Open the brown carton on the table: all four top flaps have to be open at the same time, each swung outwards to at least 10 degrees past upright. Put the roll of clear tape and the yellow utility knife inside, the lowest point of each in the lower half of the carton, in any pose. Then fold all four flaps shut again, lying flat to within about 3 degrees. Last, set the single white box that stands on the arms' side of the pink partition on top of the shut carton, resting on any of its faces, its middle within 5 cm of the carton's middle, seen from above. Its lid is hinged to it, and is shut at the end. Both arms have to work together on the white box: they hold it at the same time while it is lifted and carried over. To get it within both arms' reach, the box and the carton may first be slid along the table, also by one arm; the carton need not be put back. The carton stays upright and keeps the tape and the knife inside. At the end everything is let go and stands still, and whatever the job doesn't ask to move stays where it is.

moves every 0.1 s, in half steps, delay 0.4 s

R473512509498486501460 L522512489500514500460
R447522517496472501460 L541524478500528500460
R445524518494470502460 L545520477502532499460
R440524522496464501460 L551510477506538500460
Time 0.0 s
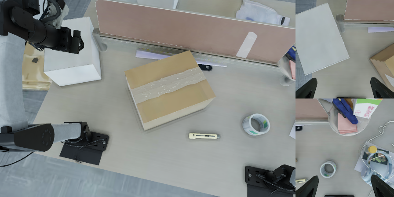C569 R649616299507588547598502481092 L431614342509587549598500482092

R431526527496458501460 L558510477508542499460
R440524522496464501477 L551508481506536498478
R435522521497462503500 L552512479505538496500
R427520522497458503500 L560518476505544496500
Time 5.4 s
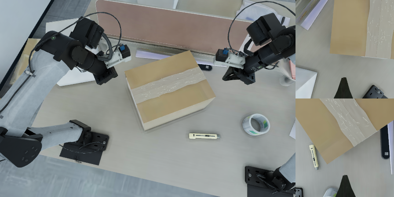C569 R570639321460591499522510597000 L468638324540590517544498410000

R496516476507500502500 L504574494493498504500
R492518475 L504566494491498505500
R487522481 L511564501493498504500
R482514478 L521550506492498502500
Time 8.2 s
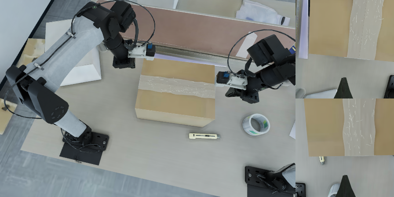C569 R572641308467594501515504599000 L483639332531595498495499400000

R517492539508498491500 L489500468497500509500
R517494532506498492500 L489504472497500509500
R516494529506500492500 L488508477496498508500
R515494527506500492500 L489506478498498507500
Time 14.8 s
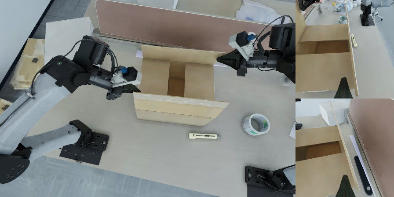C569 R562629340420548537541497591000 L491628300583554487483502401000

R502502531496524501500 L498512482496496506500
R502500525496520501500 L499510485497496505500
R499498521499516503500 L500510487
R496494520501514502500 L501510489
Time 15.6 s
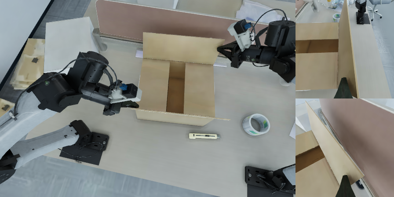C569 R566631351434550556565501576000 L490628289581558487485499401000

R489492504 L506502504
R488490502 L506502504
R487490500 L508500504
R487490500 L508500504
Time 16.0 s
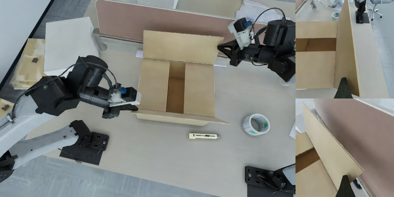C569 R566632353436550558568501573000 L489629288581558488486498401000

R487490498 L505502503
R489492497 L503502503
R493496498 L503504501
R498496501
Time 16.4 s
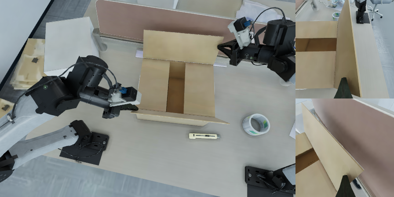C569 R567632354437550559569502573000 L490629288581558488486499401000

hold
hold
hold
hold
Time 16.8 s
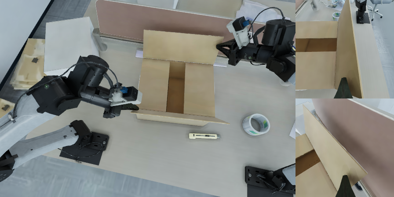C569 R565631354436550559569502572000 L490629288581558488486498401000

R484500471499490496500 L501490504499500503500
R471498444498482492500 L500482506
R459496421496474489500 L499468509499498503500
R470484434502476493500 L501464508
R471472430506472494500 L500458506504500494500
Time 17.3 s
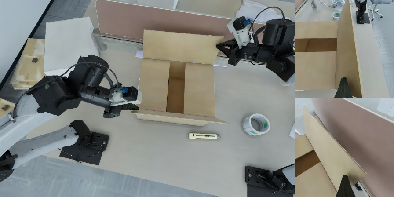C569 R565631354436549559569502572000 L490629288581558488486498401000

R467474420506468492500 L499458503505500496500
R456480411503464491500 L499456503505500496500
R448488412503462491500 L504456501505500496500
R450498418501462489500 L506458500505500496500
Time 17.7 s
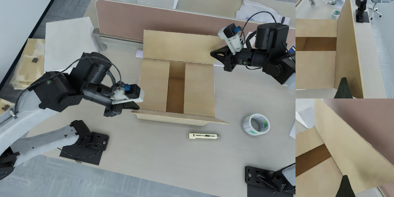C569 R559633346434555551562502578000 L490628288579560486486495401000

R451502421499462490500 L509462501
R446500425501462491500 L508462499
R443504428501462491500 L508462498504496499500
R443512430499462492500 L508462498504496499500
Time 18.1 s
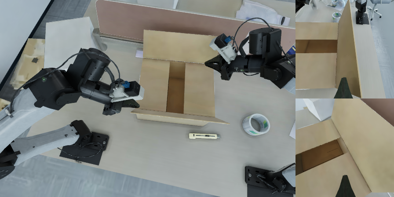C569 R551636333431563536548502588000 L491624289579560487486496401000

R438526440497460490500 L503468501504494499500
R434536448496458489500 L499476504502494499500
R440536459497462490500 L497482503
R446546471499474496500 L499482503
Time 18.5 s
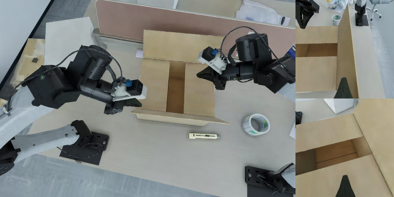C569 R542637321430568523532501595000 L493620288579560487485498401000

R452556482497484499500 L498482501
R454568488496490499500 L498482501
R470568485492492496500 L498486501
R480580485490496495500 L498492501
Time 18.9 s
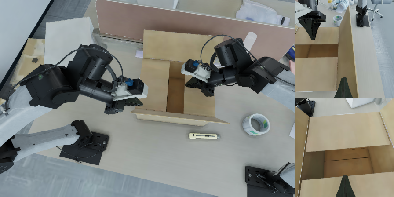C569 R532643315432573510516502599000 L493620288579560488487498401000

R485588486490498495500 L498496501
R477574489490500495500
R469554489489500493500
R473512490492500494500
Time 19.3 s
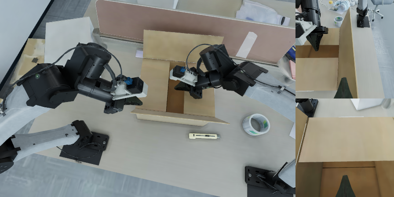C569 R524650316430571509512499599000 L493618288580560489488498401000

R480476496
R485446499
R480428504
R465424503503506510500
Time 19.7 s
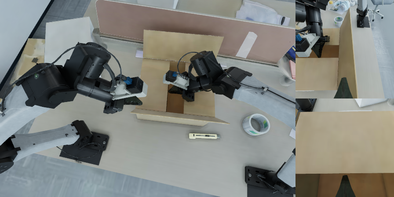C569 R520657315431572507511501599000 L493617288580560489488498401000

R454430500502510514500
R465460495499510511500
R460464499497512511500
R454466500497516511500
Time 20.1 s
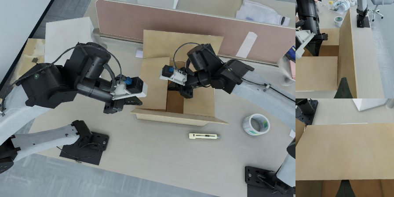C569 R516647316431572507512502599000 L493617288580560489488498401000

R440462503499518515500
R433466501499520515500
R431482502497522516500
R430494506498524513500
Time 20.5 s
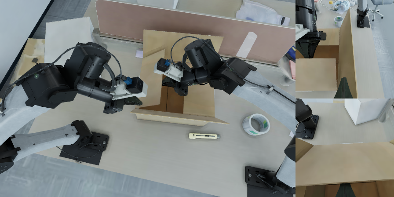C569 R508637316426565514518500598000 L493617288580560489488498401000

R431506508498524513500
R431512508498524513500
R434524509500524513500
R434532509500524513500
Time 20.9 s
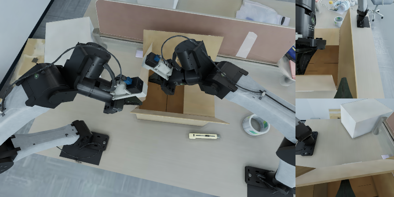C569 R496630316421557521525499597000 L493617288580560489488498401000

R468530517497522505500
R504524524496520499500
R545500517494516496500
R573488505491514492500
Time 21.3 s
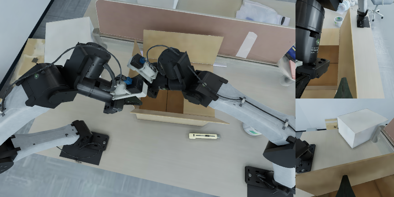C569 R481631316417547531535500594000 L493617288580560489488498401000

R597478495489512491500
R589452496492512496500
R590446492495510497500
R596464485491510492500
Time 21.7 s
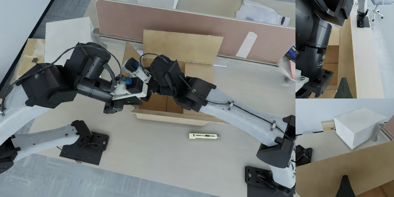C569 R482637316421551534541502591000 L493617288580560489488498401000

R606490482487510487500
R589494488489508491500
R589494488489508491500 L501498504
R596498483487508487500 L501496508501498497500
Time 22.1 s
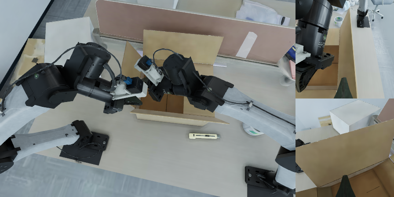C569 R492633315424554535545505589000 L493617288580560489488498401000

R605500480485508486500 L501496510501496497500
R582492486491506492500 L501498510
R581492484491506492500 L516510529503498501500
R589504477486506490500 L528522548501498504500
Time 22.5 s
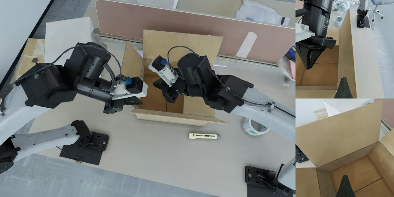C569 R507634313431564534550507586000 L493617288580559489488499401000

R601510475483506487500 L541532562
R579500483489504491500 L532528546501500504500
R577500479489504493500 L531528544502502506500
R584508473488502489500 L533528548502502506500
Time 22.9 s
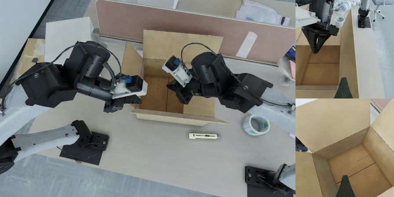C569 R517635311436569534554508584000 L494617291580560491489499401000

R599514469485504486500 L541534562502500506500
R575504478491502490500 L532528546
R573506474491502492500 L531526544501502504500
R580512469488500489500 L535524548503502503500
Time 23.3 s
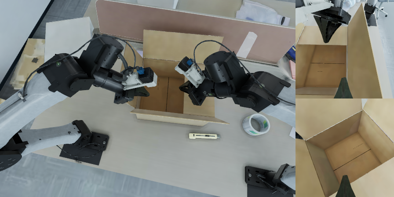C569 R531637309444577531559511580000 L500623300577563491491498400000

R598520464485502486500 L542534558502502506500
R573510474491500492500 L531530543
R570512469491500492500 L532530540503502503500
R578518462489500491500 L538530540505502503500
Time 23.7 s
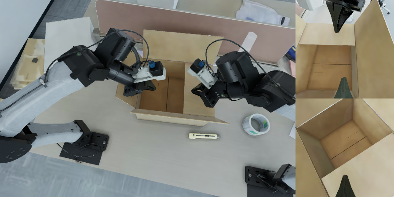C569 R542639307451583528563512577000 L506627307575565491491498400000

R591524457486502488500 L547538546504502505500
R569514467489500493500 L534536533502502508500
R567516466489500493500 L535540531502500508500
R575524459489500491500 L540540533504500507500
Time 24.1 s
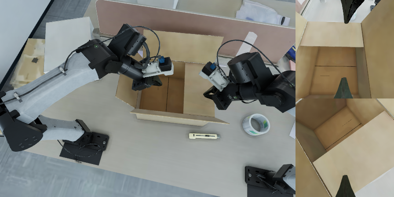C569 R553642304457587525567512574000 L511631313574567490489497401000

R589530452486502488500 L549550534503500510500
R567518461491500492500 L537546524503500510500
R563520462491498492500 L521528514502498506500
R572528457489500491500 L511510507
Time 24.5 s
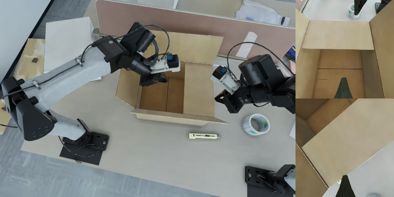C569 R563644302462590522570512571000 L516636318572569490489497401000

R587534450486502488500 L508506506
R565524460491500490500 L508506506
R562524459492500490500 L508508504
R572532455492500488500 L506508504
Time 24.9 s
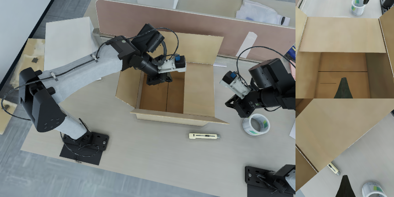C569 R575648297469594517573512567000 L520641321569572490489496401000

R587538450489502485500 L503508503
R589538452490502482500 L501506502
R587538450492500482500
R581538452492500482500
